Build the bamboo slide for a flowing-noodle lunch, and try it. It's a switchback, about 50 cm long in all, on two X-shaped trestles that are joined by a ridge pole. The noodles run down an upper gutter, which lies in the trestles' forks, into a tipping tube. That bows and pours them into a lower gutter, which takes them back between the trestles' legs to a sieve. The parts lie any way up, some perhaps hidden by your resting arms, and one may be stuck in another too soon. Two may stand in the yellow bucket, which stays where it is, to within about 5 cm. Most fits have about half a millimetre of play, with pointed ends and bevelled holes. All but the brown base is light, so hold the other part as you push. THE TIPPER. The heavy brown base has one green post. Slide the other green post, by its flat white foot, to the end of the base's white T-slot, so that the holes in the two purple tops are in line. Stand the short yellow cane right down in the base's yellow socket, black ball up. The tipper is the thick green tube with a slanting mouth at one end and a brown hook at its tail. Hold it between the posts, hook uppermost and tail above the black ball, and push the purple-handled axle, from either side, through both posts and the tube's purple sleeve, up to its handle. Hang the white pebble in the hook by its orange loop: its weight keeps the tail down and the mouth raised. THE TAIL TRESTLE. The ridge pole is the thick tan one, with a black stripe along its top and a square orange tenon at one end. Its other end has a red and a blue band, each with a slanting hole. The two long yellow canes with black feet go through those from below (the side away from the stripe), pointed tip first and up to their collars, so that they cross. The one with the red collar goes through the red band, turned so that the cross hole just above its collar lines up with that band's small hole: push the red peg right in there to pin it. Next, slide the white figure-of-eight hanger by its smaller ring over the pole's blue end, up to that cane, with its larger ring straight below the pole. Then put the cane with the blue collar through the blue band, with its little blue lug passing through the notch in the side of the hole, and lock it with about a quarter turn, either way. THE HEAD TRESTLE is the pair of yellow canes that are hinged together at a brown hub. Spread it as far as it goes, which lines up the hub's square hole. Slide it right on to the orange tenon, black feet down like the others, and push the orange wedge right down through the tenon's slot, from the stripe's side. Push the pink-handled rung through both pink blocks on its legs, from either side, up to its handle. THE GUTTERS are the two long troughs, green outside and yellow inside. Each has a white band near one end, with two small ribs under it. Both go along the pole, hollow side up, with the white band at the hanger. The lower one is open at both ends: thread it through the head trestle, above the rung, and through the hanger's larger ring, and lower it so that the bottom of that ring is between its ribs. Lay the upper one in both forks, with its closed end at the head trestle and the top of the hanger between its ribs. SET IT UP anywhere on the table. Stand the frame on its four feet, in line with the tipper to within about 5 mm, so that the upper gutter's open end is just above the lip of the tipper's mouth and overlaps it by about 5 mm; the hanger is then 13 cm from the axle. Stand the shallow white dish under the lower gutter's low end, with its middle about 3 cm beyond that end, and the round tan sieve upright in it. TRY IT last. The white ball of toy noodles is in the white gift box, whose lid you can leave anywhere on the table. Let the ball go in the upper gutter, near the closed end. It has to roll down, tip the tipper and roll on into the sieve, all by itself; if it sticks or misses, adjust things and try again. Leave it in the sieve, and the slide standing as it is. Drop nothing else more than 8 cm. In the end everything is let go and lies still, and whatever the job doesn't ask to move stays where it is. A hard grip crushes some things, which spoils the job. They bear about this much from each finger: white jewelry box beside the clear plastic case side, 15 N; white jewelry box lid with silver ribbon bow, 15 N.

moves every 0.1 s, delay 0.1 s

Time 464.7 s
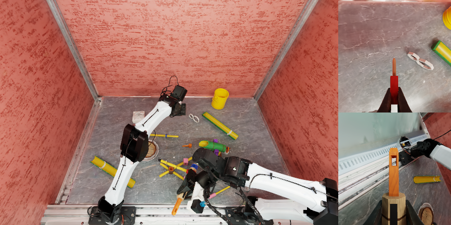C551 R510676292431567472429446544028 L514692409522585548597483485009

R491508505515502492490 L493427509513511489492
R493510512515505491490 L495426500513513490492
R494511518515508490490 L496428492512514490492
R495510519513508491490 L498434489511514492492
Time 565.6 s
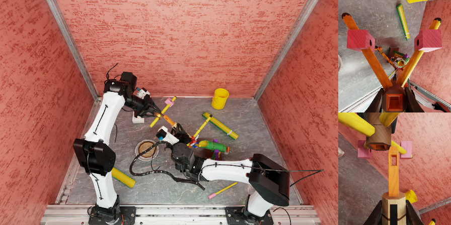C551 R510661364492503600565424507028 L488653372572569508568428513030

R500506497 L503487500506501498490
R501505498 L502488499505501498490
R502502499 L501490499504500498490
R502500500 L500494500
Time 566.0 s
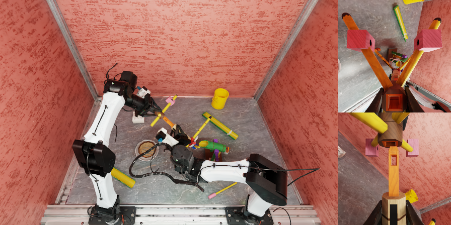C551 R509663363493503600565424507028 L489651372572568510567427510030

hold
L500502501
L499504501
L499504501
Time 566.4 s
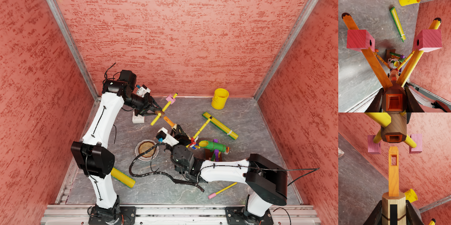C551 R510662363493502600565425506028 L489649372573567512567426508030

L499504500
L499503500
hold
hold
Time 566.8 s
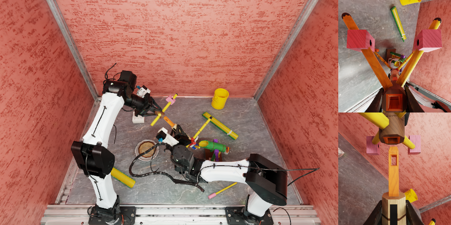C551 R510662363493502600565425506028 L489650372573567511567426509030

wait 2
L502500501
L504500502
L503500502
L502500502
L502500502
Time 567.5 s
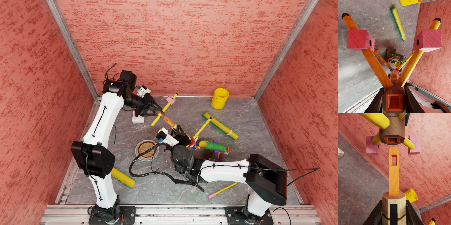C551 R510663363493502600565424506028 L489649372573567512566426509030

L502500502
L502500502
L502500502
L501500502
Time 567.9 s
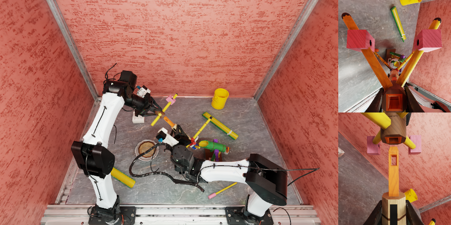C551 R510663363493502600565424506028 L489649372573567511566426509030

L501500502
L500501502
L500502502
L500503502
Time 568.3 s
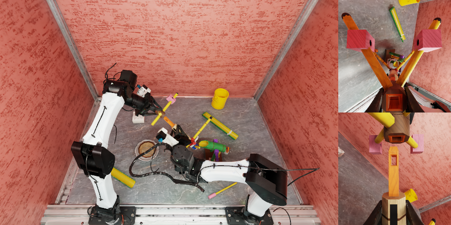C551 R510663363493502600565424506028 L490649372573567512566426508030

L500503501
L500503501
L500501500
hold
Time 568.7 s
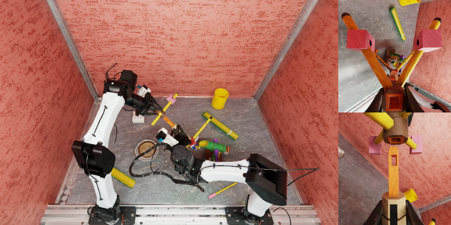C551 R510663363493502600565424506028 L490649373573567512566426509030

L501503499
L502505498
L502505498
L501505498
L499502498
L499501498
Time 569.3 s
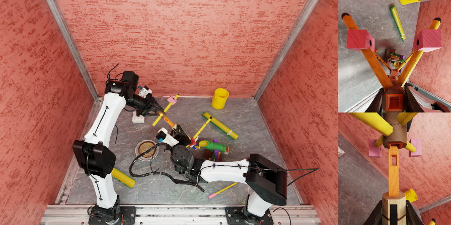C551 R510663363493502600565424506028 L491650373574567511566426509030

L500502497
L500502496
L501501495
L502498495
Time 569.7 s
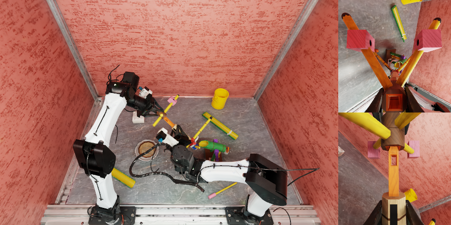C551 R510663363494503600564424506028 L491652373573567510566426510030

R500498500 L501497494
R499497500 L501495494
R499497500 L500495494
R499497500 L500495494
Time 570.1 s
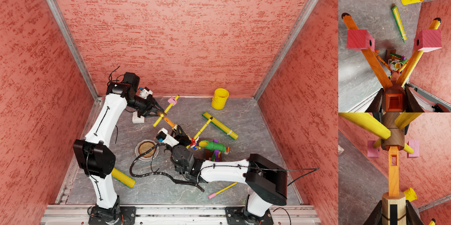C551 R510664363494503600564423506028 L491653373573567511566426510030

R499497500 L500495494
R499497500 L500495494
R499497500 L500496494
R499498501 L500498496
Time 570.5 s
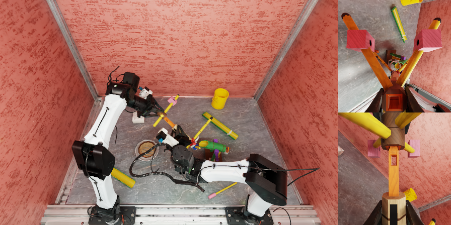C551 R510663363494503600564424506028 L491652373573567512567426509030

hold
L498501500
L498501501
L498501501
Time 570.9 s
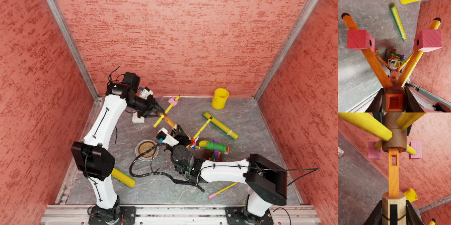C551 R510663363494502600565424506028 L492651371573567511567426508030

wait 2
L502502499
L504503498
L505503497
L506502498
